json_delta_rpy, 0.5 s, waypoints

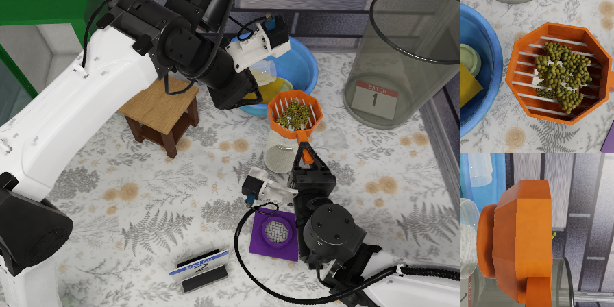R 293 -146 195, 100 0 -1, 1 3 100, 15. L 370 -49 268, 22 -61 -76, -94 -33 -1, 35. Camera -3 -2 709, 49 -2 -87, 0 -100 2

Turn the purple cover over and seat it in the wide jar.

{"right": {"position": {"x": 97.4, "y": -116.9, "z": 146.8}, "rotation": {"roll": 1.5, "pitch": -3.2, "yaw": -19.0}, "grip": 0.00}, "left": {"position": {"x": 0.0, "y": 0.0, "z": -0.1}, "grip": 0.38}}
